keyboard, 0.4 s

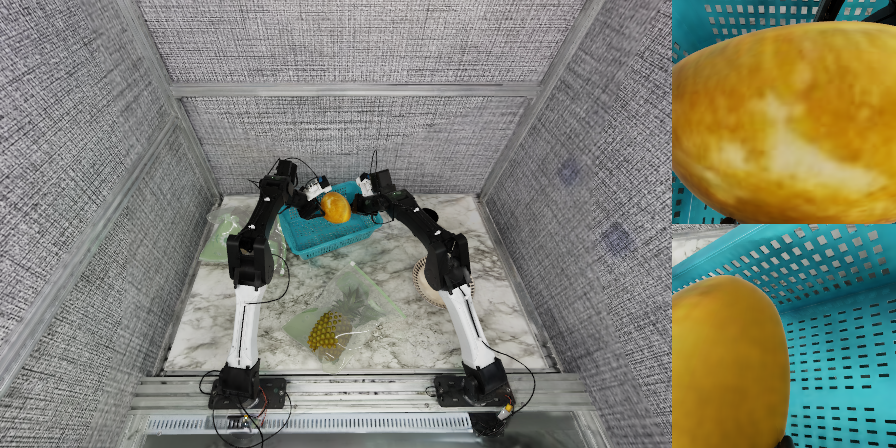R 51 764 697, -63 65 43, 77 56 30, 0. L -61 740 670, 63 73 28, 41 -1 -91, 48. Camera 887, 0 78 63, 100 0 0

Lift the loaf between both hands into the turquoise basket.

R> a14 f34 w9 j1 L> a17 f36 w9 k1 j3 x1
